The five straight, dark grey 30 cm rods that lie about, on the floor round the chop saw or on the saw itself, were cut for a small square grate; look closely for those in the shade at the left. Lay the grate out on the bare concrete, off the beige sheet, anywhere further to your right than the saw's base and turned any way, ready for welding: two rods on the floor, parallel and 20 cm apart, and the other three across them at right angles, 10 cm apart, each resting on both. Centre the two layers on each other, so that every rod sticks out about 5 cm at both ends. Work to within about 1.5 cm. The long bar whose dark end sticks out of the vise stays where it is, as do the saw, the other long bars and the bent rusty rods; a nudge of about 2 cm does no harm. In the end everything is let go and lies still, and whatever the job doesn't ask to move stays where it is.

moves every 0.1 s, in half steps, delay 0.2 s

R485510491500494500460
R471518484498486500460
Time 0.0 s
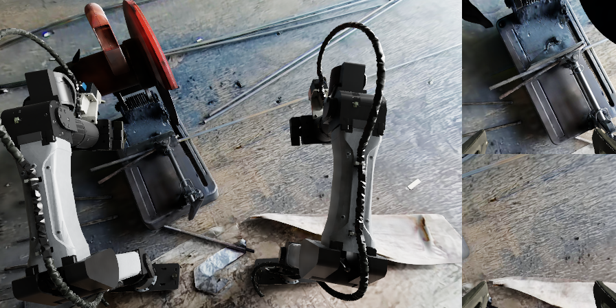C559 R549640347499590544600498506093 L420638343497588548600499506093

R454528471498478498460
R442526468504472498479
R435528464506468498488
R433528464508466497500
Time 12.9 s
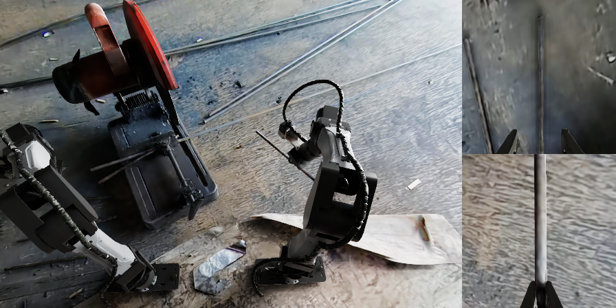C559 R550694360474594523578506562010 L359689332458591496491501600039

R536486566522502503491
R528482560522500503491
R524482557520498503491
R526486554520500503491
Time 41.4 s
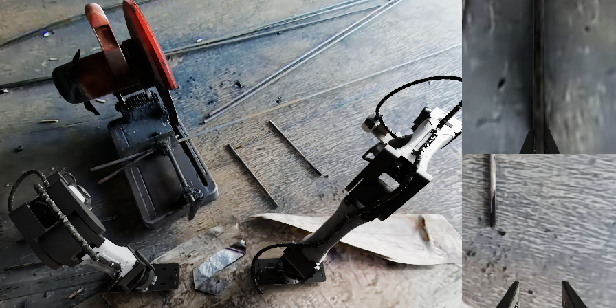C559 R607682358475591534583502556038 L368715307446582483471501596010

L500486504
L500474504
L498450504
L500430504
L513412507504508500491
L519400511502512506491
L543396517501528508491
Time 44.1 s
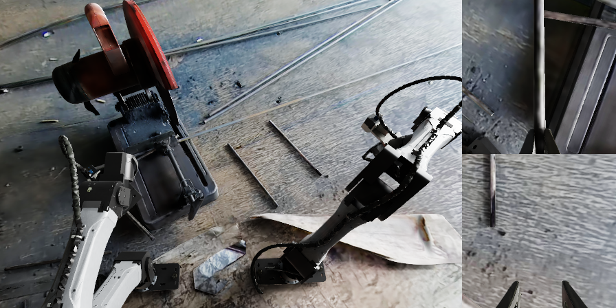C559 R607682358475591534583502556038 L421679315464589527567505574010

L569444511510546501491
L571448515510546499491
L574450521510546499491
L576456527510546499491
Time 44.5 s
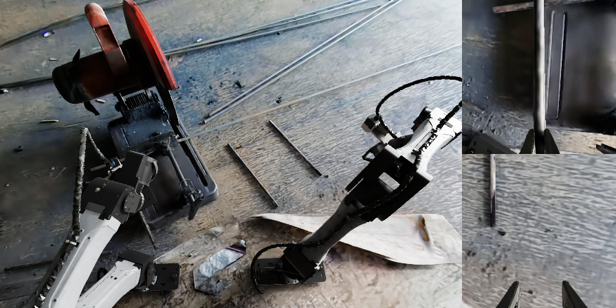C559 R607682358475591534583502556038 L433673316474590535585504552010

L580458533508546497491
L554464528512532497491
L556464534514532497491
L563464540516536495491
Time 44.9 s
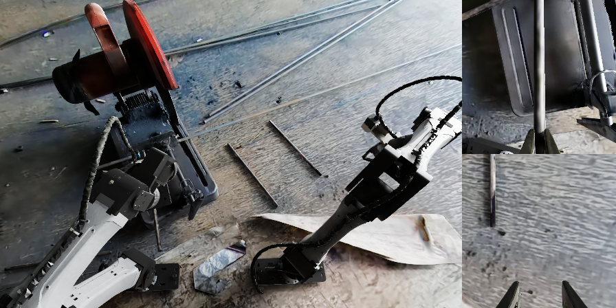C559 R607682358475591534583502556038 L446671318484592536595505529010

L559462540516532495491
L568462552516534493491
L574464555518538493491
L570464553518534493491
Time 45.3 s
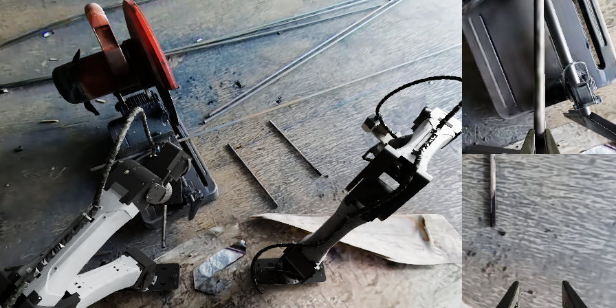C559 R607682358475591534583502556038 L454670321490593535599506513010

L574466561520536493491
L577466567519538491491
L577466567519538491491
L581468573519538491491
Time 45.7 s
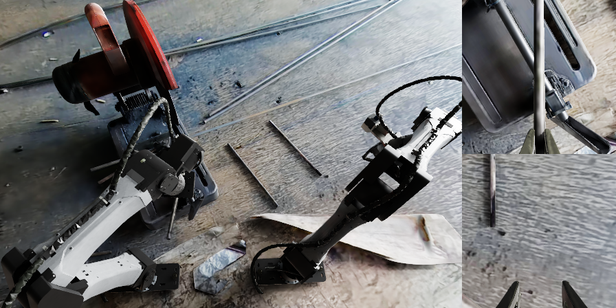C559 R607682358475591534583502556038 L463671327496594534600506496010

L583468577521538491491
L584466581521538491491
L582468585523538490491
L582468587525536488491
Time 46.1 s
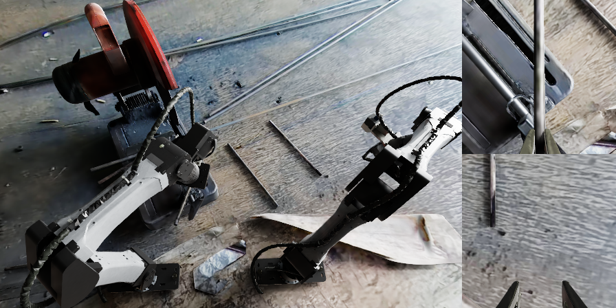C559 R607682358475591534583502556038 L473673335502595532598505479010

L578470587525534488491
L576470591525534488491
L576470595525532488491
L572470595527530488491
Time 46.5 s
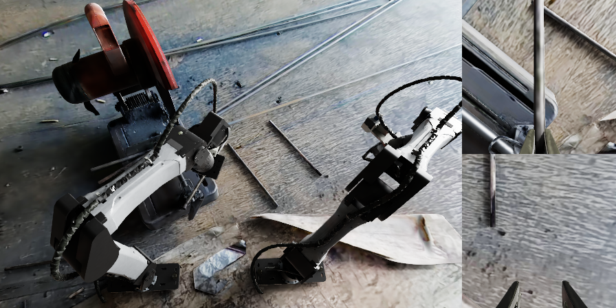C559 R607682358475591534583502556038 L483676344508595531593504462010

L569472600527528486491
L567472600527528486491
L567472600527526486491
L569474600529526486491
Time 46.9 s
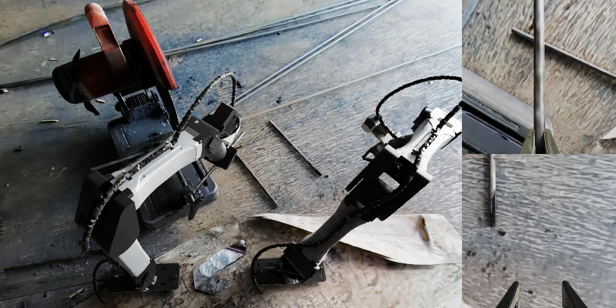C559 R607682358475591534583502556038 L492680355514594531586504449010

L569476600529526486491
L567474598527526486491
L569476600529526484491
L569478600529526484491
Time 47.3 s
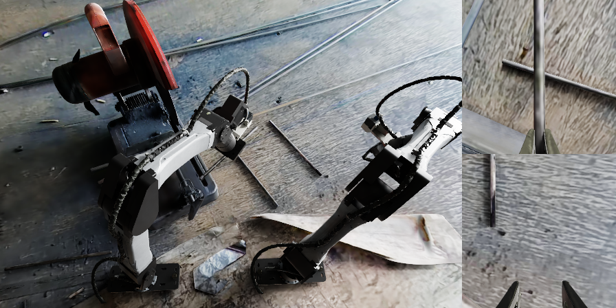C559 R607682358475591534583502556038 L500685365519593531579504439010

L568478596529524484491
L568482594527524484491
L568482592529524482491
L566480588527522482491
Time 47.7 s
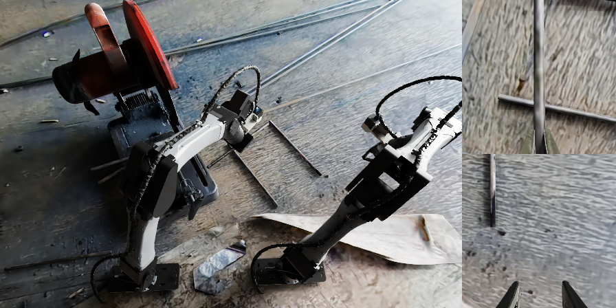C559 R607682358475591534583502556038 L508691376525592531571504430010

L553470573527518484491
L548464565525514484491
L544460559525514484491
L544460559525512484491
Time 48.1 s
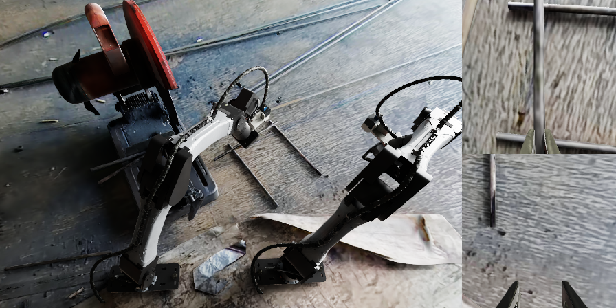C559 R607682358475591534583502556038 L514697384530591530564504423010

L540462557525510484491
L536462552523508484491
L533458550523508484491
L533452550523506484491
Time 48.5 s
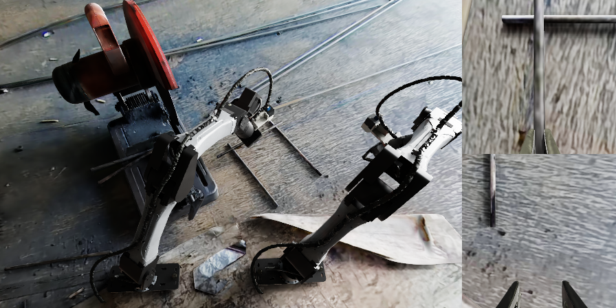C559 R607682358475591534583502556038 L518700387533590530560504420010

L533450550523506484491
L531450550523506484491
L531452546521506487491
L527450542521504487491
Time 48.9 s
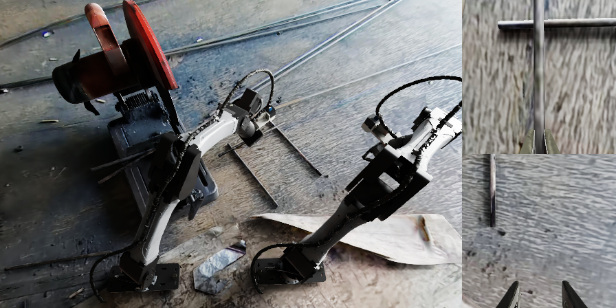C559 R607682358475591534583502556038 L520702389535589529558504418010

L523448539521502487491
L518446535519502487491
L518446535519500487491
L518446535519500487491
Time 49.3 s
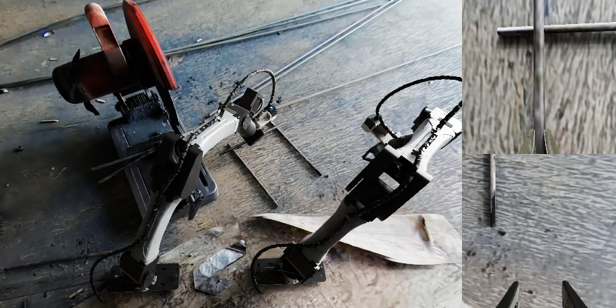C559 R607682358475591534583502556038 L521703390536589530556505417010

L518446535519500489491
L518448533519500489491
L516454527515500491491
L509468515512500493491
L503478508506500496491
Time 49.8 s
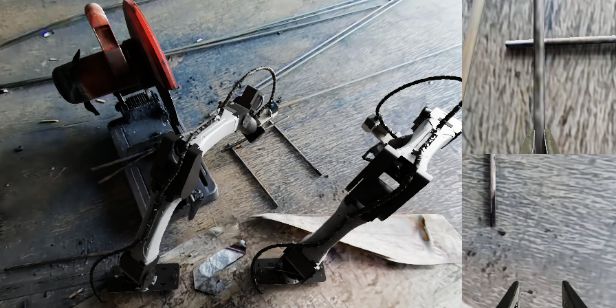C559 R607682358475591534583502556038 L523700393539586534556507418010

L500484502
L498486498
L498488498
L500488496
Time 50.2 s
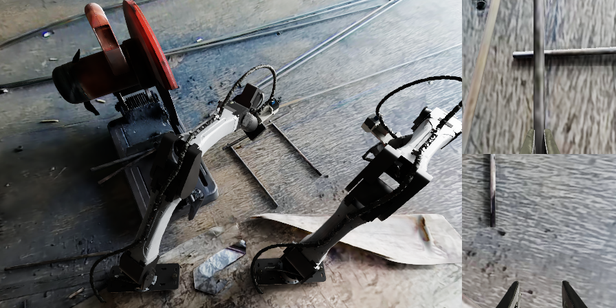C559 R607682358475591534583502556038 L523698395540584536557508418010

L500488496
L500490496
L500496496
L500504496
L498510496
